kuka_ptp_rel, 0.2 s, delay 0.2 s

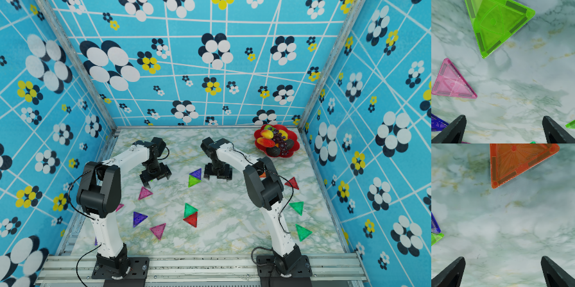R joints 34 128 104 -65 0 39, 361 -65 48, 0 0 -100, -10 -100 0, 84. L joints -14 113 82 -61 0 -46, 344 219 55, -5 1 -100, 53 -85 -4, 84. Camera -116 -49 898, 64 -1 -77, -1 -100 0

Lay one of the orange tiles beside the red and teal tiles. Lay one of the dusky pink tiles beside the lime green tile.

R: PTP_REL {A1 -1.90, A2 3.58, A3 6.11, A4 -1.95, A5 -0.05, A6 -1.67}
R: GRIP(84.7)
L: PTP_REL {A1 2.42, A2 -1.56, A3 -2.31, A4 0.59, A5 0.11, A6 -0.54}
L: GRIP(85.4)
